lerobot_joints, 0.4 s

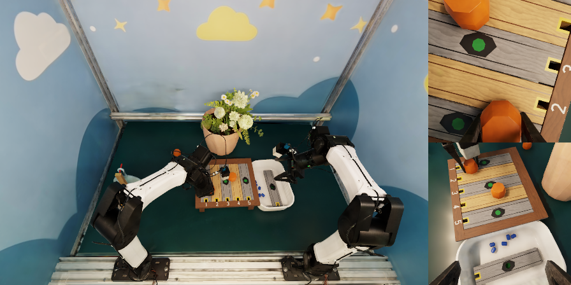R joints -3 91 81 -71 -45 -78, 314 -205 207, 14 69 -71, 98 -20 -1, 91. L joints -35 96 69 -44 15 34, 275 61 102, 12 -38 -92, -95 -32 1, 37. Camera -125 58 890, 64 -1 -77, 0 -100 2
{"right_j1.pos": -3.2, "right_j2.pos": 91.4, "right_j3.pos": 80.7, "right_j4.pos": -70.6, "right_j5.pos": -44.6, "right_j6.pos": -77.6, "right_grip.pos": 99, "left_j1.pos": -34.8, "left_j2.pos": 95.7, "left_j3.pos": 68.8, "left_j4.pos": -44.0, "left_j5.pos": 14.6, "left_j6.pos": 33.6, "left_grip.pos": 40}

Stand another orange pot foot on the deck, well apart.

{"right_j1.pos": -3.2, "right_j2.pos": 91.4, "right_j3.pos": 80.7, "right_j4.pos": -70.6, "right_j5.pos": -44.6, "right_j6.pos": -77.6, "right_grip.pos": 100, "left_j1.pos": -35.2, "left_j2.pos": 95.6, "left_j3.pos": 68.9, "left_j4.pos": -44.0, "left_j5.pos": 13.9, "left_j6.pos": 32.9, "left_grip.pos": 59}
